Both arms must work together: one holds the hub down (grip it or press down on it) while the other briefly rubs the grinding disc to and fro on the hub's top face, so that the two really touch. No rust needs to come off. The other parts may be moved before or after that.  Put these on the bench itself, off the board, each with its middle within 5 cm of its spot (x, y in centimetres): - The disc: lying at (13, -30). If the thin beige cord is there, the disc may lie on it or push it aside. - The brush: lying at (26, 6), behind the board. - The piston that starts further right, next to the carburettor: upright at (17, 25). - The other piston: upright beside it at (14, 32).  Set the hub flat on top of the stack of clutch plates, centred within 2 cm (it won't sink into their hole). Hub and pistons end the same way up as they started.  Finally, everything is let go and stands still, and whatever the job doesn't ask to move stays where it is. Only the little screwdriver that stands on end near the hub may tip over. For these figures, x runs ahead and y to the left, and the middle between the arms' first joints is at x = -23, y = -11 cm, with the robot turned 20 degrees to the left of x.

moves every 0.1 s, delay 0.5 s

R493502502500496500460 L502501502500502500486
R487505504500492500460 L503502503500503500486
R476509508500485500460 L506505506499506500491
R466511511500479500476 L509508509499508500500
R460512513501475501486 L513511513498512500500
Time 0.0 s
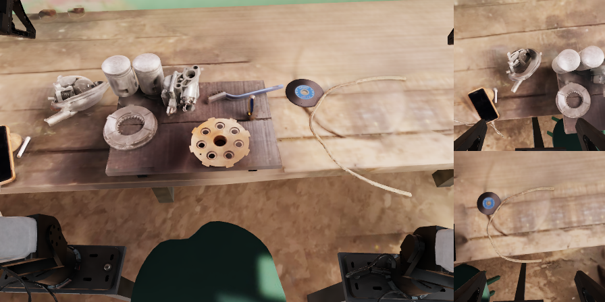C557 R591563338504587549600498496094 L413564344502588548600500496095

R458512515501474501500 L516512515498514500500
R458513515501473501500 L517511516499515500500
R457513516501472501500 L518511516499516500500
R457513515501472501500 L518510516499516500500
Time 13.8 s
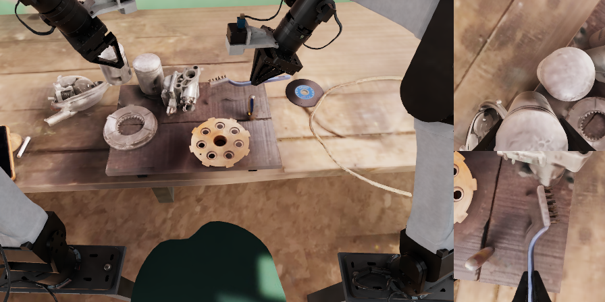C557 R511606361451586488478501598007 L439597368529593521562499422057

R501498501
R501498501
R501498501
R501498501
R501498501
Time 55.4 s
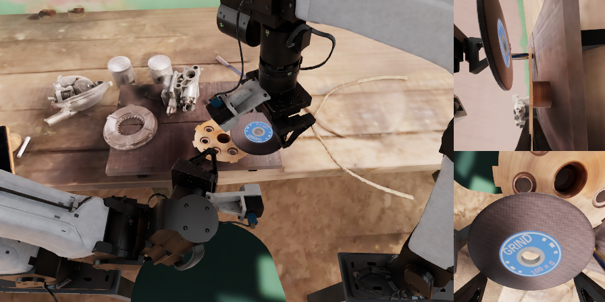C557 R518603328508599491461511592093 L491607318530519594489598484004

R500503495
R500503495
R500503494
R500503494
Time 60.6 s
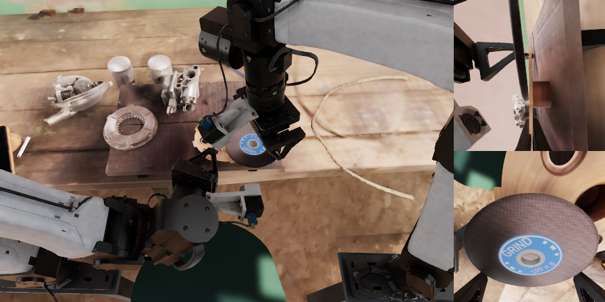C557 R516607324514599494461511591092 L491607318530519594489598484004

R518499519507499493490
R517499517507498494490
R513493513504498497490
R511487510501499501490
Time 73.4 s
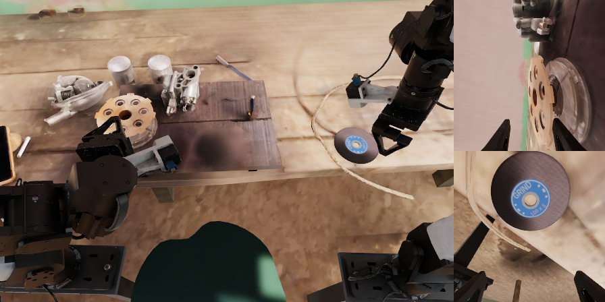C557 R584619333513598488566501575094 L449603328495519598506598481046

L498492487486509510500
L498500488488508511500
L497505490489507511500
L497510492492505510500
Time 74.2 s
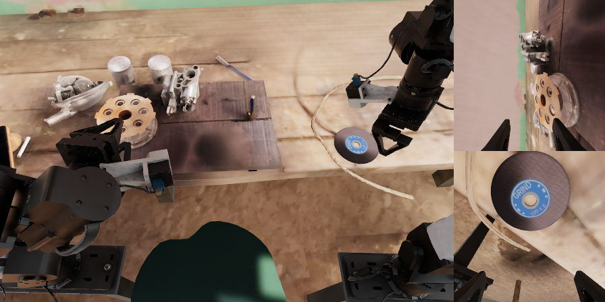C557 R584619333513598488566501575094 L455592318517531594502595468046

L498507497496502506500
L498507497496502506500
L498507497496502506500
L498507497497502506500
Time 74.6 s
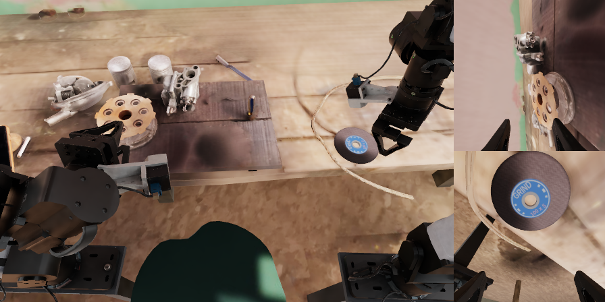C557 R584619333513598488566501575094 L455593317518534592498594466046

L498507497497502506500
L498507497497502506500
L498507497497502506500
L498507497497502506500
L498506498497502505500
L499504499497501504500
L500502499
hold
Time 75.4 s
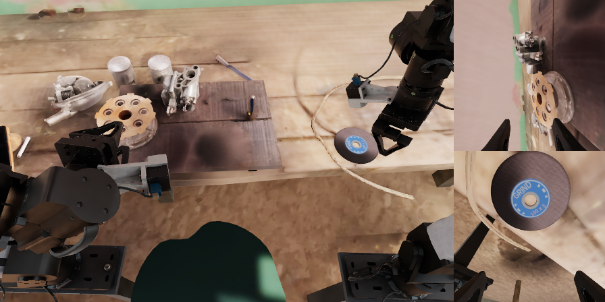C557 R584619333513598488566501575094 L454593317518535592497594465046

hold
hold
hold
hold
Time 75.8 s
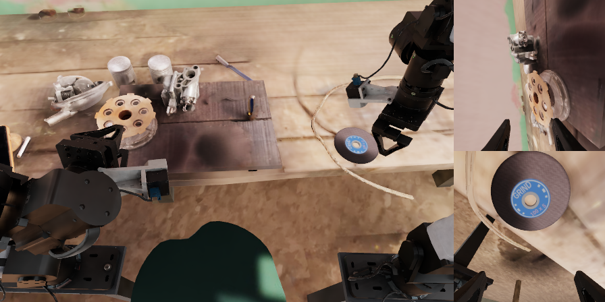C557 R584619333513598488566501575094 L454595316518537591493593463046

hold
hold
hold
hold
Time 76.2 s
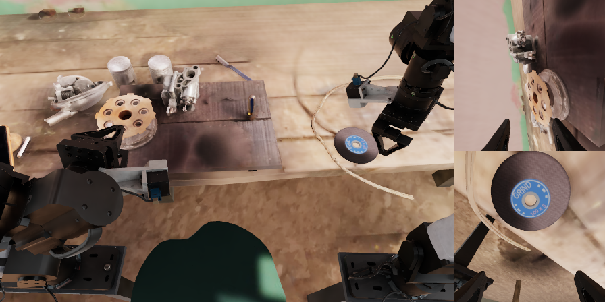C557 R584619333513598488566501575094 L454595316518538591492592463046

hold
hold
hold
hold
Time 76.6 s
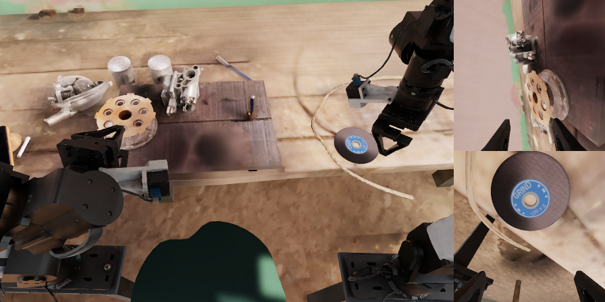C557 R584619333513598488566501575094 L454595316518539591492592462046

hold
hold
hold
hold
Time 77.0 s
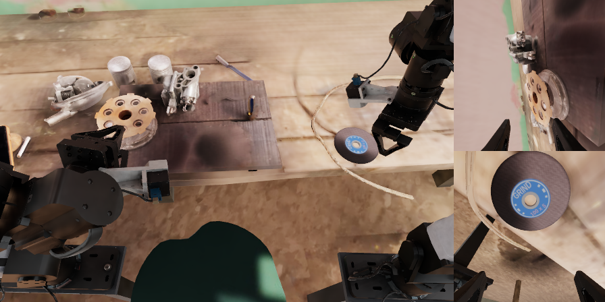C557 R584619333513598488566501575094 L454595316518539591492592462046

hold
hold
hold
hold
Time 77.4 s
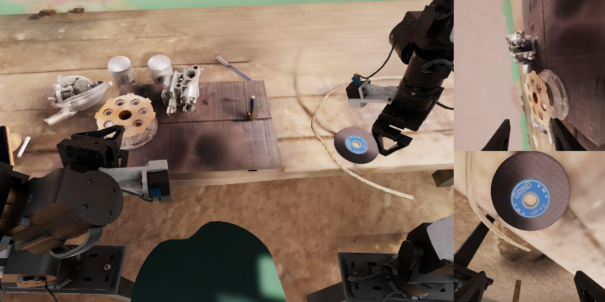C557 R584619333513598488566501575094 L454595316518539591492592462046

done
